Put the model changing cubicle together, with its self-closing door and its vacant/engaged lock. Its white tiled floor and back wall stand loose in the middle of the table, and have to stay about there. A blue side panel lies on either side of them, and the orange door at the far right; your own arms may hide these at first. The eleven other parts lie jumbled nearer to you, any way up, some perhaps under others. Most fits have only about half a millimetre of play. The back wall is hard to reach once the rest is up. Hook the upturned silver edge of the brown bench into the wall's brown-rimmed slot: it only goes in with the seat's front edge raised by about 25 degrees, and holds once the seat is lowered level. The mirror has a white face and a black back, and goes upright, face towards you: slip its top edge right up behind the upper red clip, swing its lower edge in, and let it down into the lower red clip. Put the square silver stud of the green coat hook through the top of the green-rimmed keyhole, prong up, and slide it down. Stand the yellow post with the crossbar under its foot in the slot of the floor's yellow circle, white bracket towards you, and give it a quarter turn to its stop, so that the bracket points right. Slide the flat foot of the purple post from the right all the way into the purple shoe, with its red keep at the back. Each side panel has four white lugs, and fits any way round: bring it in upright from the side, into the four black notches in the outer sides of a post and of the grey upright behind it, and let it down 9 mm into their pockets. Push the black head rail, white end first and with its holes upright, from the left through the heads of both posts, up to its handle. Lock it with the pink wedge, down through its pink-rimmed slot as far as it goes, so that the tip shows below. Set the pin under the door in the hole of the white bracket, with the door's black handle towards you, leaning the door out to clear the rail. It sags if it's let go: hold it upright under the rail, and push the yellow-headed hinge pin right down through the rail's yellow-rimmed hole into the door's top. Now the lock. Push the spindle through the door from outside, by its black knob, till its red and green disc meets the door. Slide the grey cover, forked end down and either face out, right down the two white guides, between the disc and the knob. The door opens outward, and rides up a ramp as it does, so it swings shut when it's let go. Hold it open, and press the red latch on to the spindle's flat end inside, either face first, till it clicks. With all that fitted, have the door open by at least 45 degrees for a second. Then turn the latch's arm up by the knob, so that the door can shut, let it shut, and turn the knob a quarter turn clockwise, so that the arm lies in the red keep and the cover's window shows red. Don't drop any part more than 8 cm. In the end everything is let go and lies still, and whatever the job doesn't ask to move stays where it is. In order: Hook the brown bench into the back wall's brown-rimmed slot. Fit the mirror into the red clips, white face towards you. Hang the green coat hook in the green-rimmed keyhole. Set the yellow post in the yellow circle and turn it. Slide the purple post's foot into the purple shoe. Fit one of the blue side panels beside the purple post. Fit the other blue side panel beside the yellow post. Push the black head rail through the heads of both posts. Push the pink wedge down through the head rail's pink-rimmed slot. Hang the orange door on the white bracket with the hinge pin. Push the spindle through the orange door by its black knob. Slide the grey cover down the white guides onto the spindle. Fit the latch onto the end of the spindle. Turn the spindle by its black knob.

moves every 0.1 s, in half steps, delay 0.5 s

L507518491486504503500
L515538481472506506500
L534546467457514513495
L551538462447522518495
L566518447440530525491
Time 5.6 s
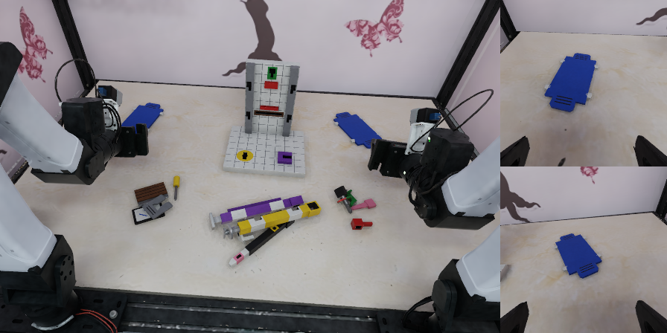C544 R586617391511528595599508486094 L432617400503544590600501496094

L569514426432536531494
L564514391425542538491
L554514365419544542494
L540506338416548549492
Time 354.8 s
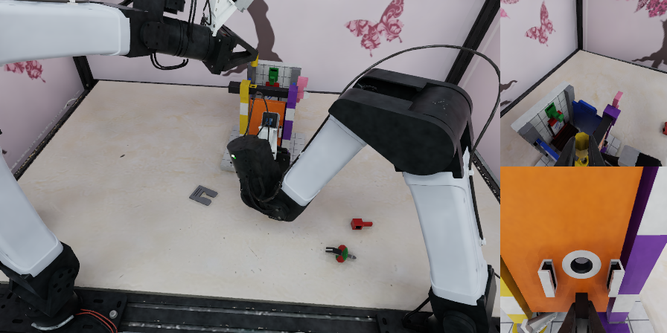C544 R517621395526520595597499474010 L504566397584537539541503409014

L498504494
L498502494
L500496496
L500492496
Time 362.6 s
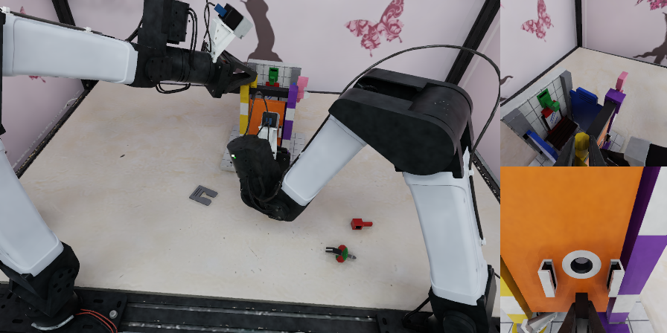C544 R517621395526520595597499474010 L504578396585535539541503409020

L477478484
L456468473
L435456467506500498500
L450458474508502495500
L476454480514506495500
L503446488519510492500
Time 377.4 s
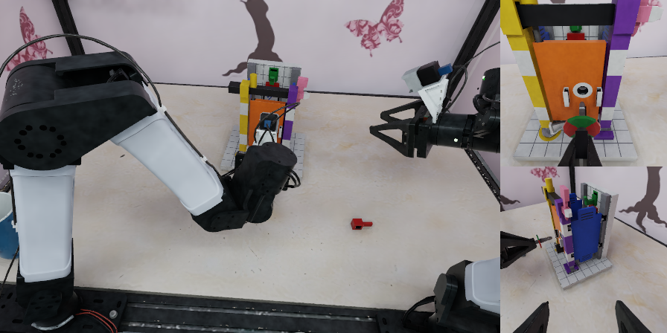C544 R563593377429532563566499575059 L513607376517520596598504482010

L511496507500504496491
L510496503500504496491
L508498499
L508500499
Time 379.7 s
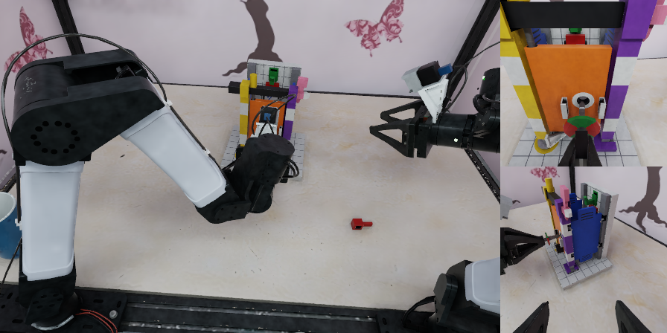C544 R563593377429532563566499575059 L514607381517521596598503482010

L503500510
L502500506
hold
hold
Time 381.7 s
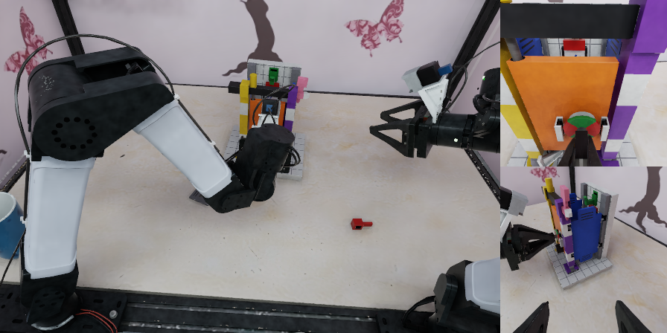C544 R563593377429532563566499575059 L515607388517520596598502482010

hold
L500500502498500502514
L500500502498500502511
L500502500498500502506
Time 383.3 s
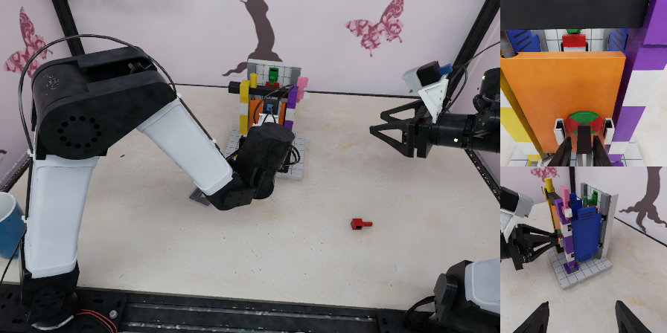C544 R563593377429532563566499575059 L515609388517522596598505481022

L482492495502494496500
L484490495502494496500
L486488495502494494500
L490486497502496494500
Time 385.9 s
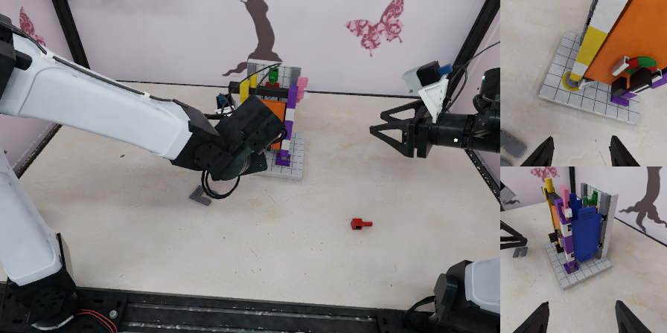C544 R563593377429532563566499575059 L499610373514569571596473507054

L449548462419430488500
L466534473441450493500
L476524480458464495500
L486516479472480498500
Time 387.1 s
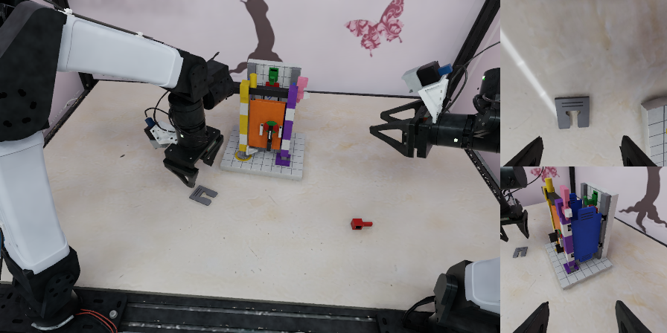C544 R563593377429532563566499575059 L476622372506600507548491587070

L498500494
hold
hold
hold
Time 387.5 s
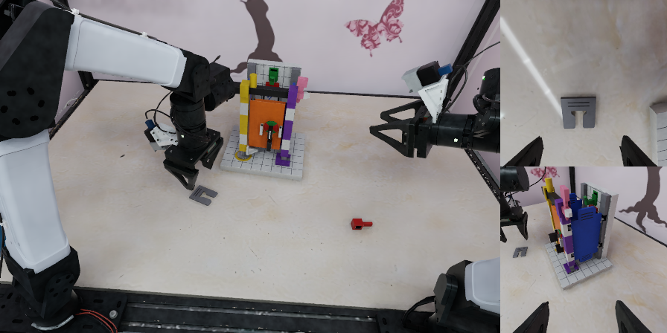C544 R563593377429532563566499575059 L476623371504600501548497588070

hold
L503512508504502498500
L505522514506502498500
L505540516506502498500
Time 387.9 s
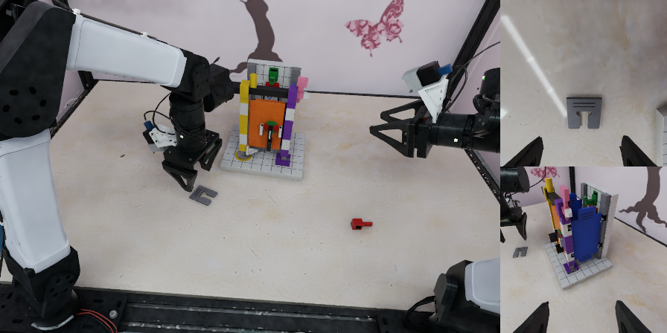C544 R563593377429532563566499575059 L475623370504600499547499588070

L499560510
L494564502
L494558500500502502500
L496538502
L496528502500502502500
L494520500
L494516498
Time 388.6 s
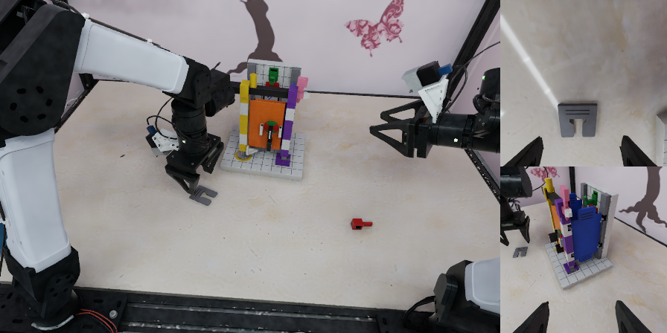C544 R563593377429532563566499575059 L476628371505600500547497588070

L494512498
L494510498
L494510498
L494510498
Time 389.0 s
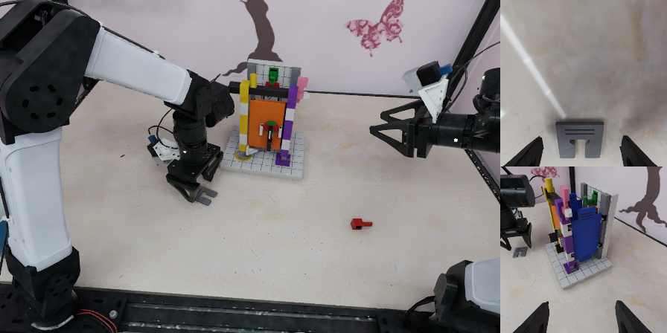C544 R563593377429532563566499575059 L475632371504600500547498588070

L494510498
L496506500
L496504500
hold
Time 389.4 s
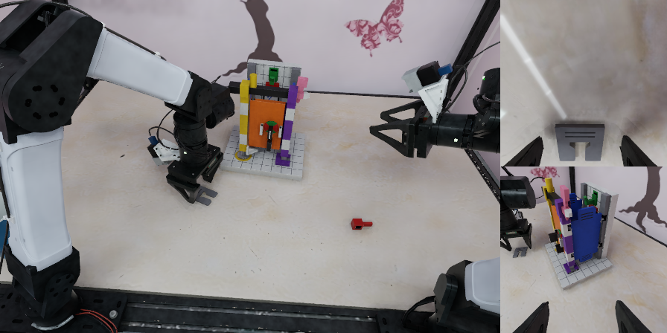C544 R563593377429532563566499575059 L475633371504600500547498588070

hold
hold
L500500500500500500460
L500500500500500500460
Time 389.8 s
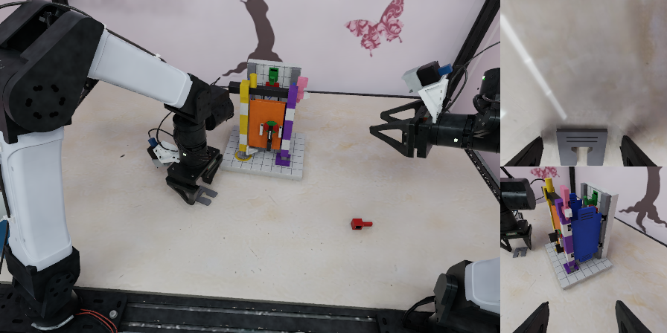C544 R563593377429532563566499575059 L475634370504600499547499588070

L500500500500500500460
L500500500500500500460
L500500500500500500460
L500500500500500500460
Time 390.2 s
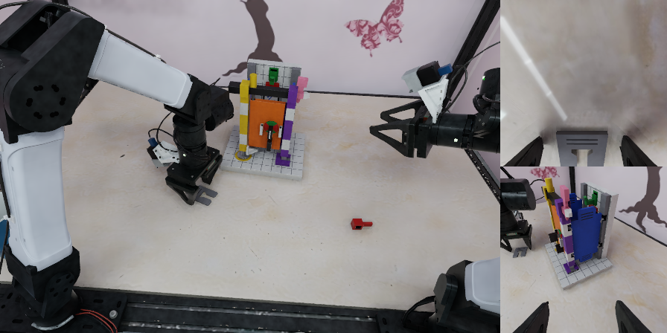C544 R563593377429532563566499575059 L475634370503600500547499588061

hold
hold
hold
hold
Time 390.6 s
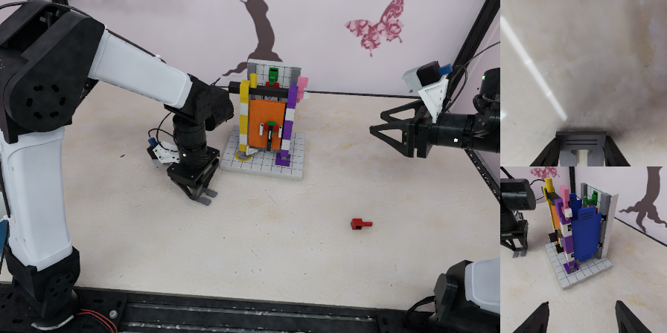C544 R563593377429532563566499575059 L475634370503600500547499588041

L498494496
L495486492496500502490
L493468490
L491448491496502504490
L498424506508512503490
L510402525522520500490
L533392542548544502490
L550392552567562505490
L574394552583580512490
L585394558595586513490
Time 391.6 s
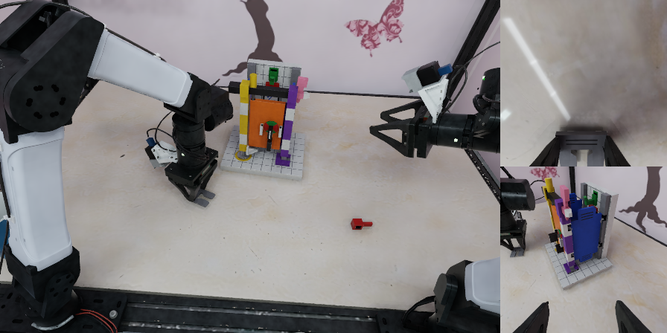C544 R563593377429532563566499575059 L473633369501600497548502588041

L593388557604584518490
L601374558612580517490
L611354560618570517490
L615340557621560513490
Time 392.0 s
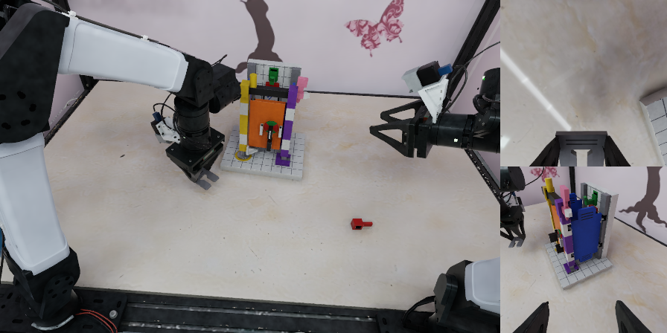C544 R563593377429532563566499575059 L478620373501599517565487575041

L608336554619544511490
L598336549617532509490
L577348540607518508490
L563368533597508507490
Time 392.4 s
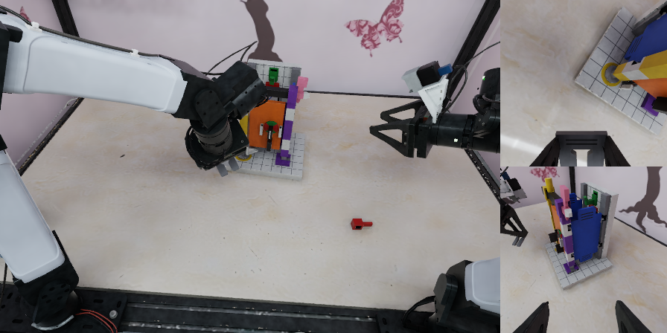C544 R563593377429532563566499575059 L491610376509583554592472527041

L542394525581498506490
L527408516570492503490
L515418509560490499490
L506428504552490496490
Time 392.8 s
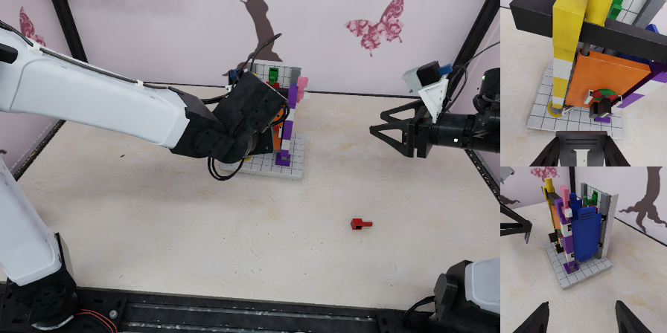C544 R563593377429532563566499575059 L507597379522550584597481486041

L504442506540492493490
L507454510531494490490
L511464517521498486490
L514474523515502485490
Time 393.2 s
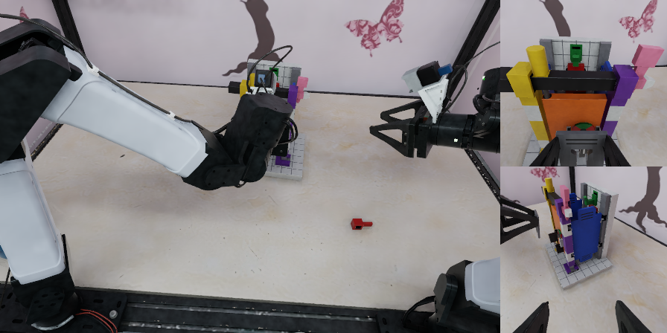C544 R563593377429532563566499575059 L513591382521522595598500478041

L514474529511502483490
L517470535511502483490
L520464531511504481490
L519468535511502483490
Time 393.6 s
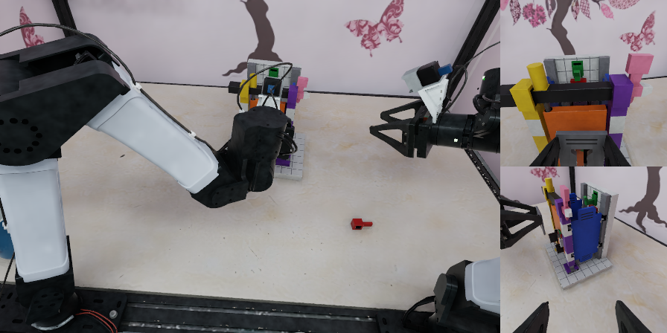C544 R563593377429532563566499575059 L514591383517509598598509482041

L514468531509502483490
L510466529509502483490
L508468527509502485490
L508468525507502485490
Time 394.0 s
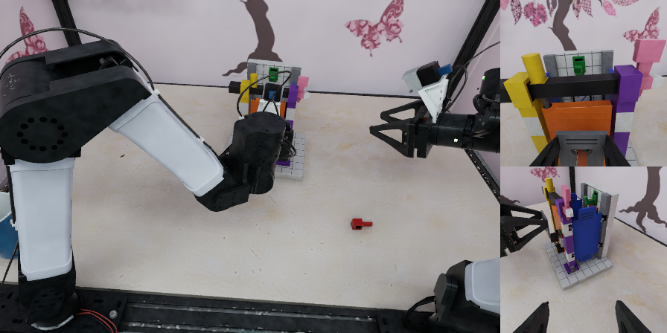C544 R563593377429532563566499575059 L514594385516508598598511483041

L508468525507502485490
L506466526507502485490
L506468526507502485490
L506468526507502485490
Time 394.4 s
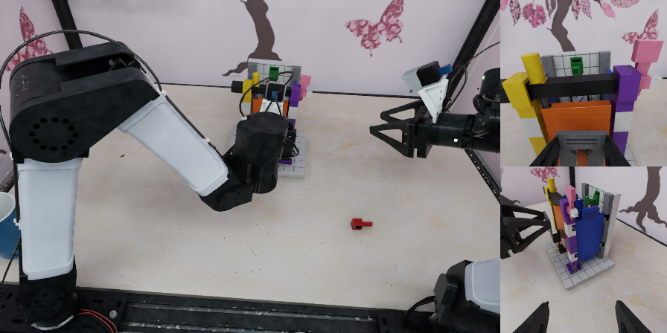C544 R563593377429532563566499575059 L515594386516507598598510483041

L506468526507502485490
L506468526507502485490
L506468526507502485490
L506468526507502485490
L506468526507502485490
L500500500500500500490
hold
hold
hold
hold
L500500500
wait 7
L500496500
hold
hold
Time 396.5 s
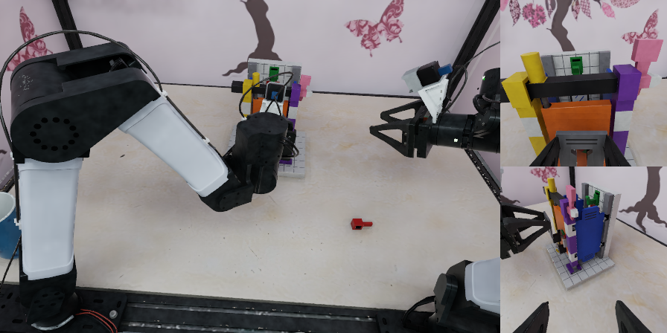C544 R563593377429532563566499575059 L515594386516507598598510483041

L500496502
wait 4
L500494500
L498492498502498498490
L500482496504496494490
L502472494505496488490
L506468498505496486490
L508462501507496481490
L513462509507496483490
L517464517507496483490
L518466523507498485490
L518474527505498486490
L517482515503500490490
L521484508503502490490
L520484500503502490490
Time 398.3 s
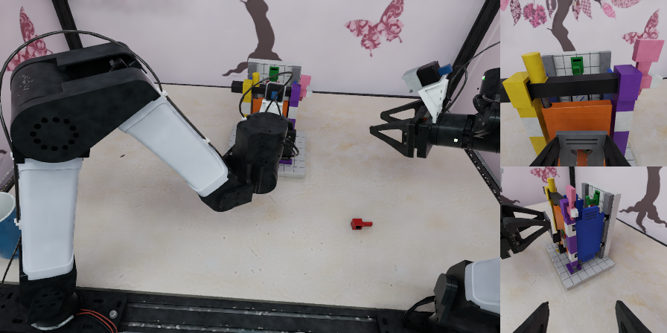C544 R563593377429532563566499575059 L515594387515507599598509484041

L518484499503504490490
L518484497503504490490
L518482497503504490490
L518482497503504490490
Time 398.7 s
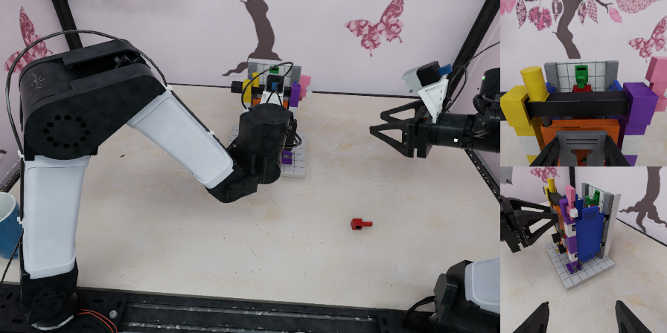C544 R563593377429532563566499575059 L515592391512505599599507487041

L518482497503504490490
L516484497503504492490
L514490495502502494490
L508494495
L504496498
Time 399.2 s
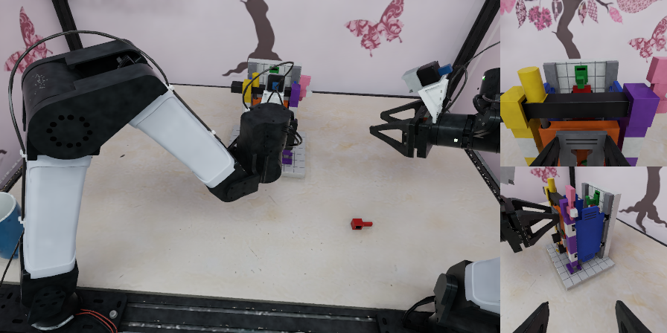C544 R563593377429532563566499575059 L515592391512505599599507488041

L502498496
hold
hold
hold
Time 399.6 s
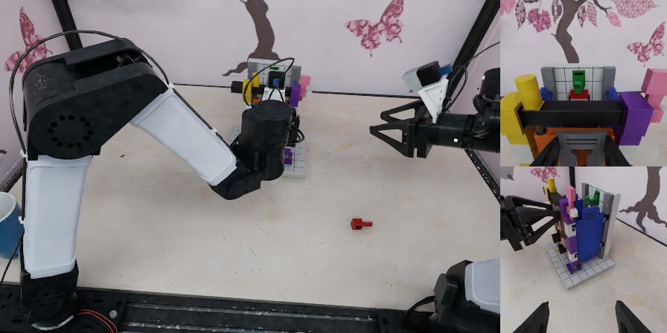C544 R563593377429532563566499575059 L516590392513504599599504487041

hold
hold
L500498500502502498490
L502498500504502498490
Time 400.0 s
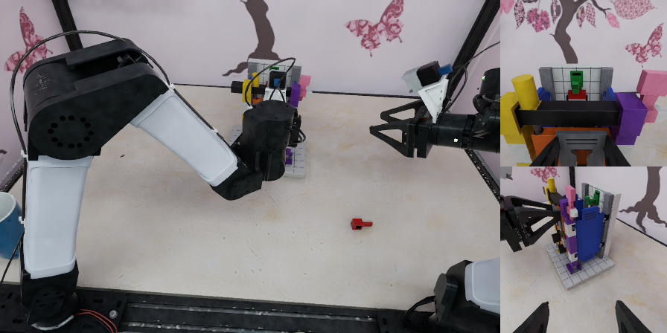C544 R563593377429532563566499575059 L517590391513504599599503487041

L502506500
L500514500
L500522500
L498524502
L498524500
L498522500500500506490
